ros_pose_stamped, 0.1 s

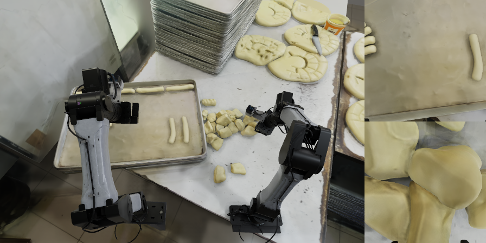R 395 -306 45, 29 15 -95, 81 -57 16, 52. L 273 269 318, 48 -1 -88, 0 -100 1, 95. Camera -99 45 894, 52 3 -86, 3 -100 -1
right_pose: {position: {x: 0.3948, y: -0.3057, z: 0.0453}, orientation: {x: 0.869, y: 0.466, z: 0.164, w: 0.001}}
right_gripper: {position: 0.0524}
left_pose: {position: {x: 0.2727, y: 0.2691, z: 0.3181}, orientation: {x: 0.969, y: 0.000, z: 0.248, w: 0.007}}
left_gripper: {position: 0.0946}

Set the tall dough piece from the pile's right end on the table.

right_gripper: {position: 0.0432}
left_pose: {position: {x: 0.2727, y: 0.2690, z: 0.3182}, orientation: {x: 0.969, y: 0.000, z: 0.248, w: 0.007}}
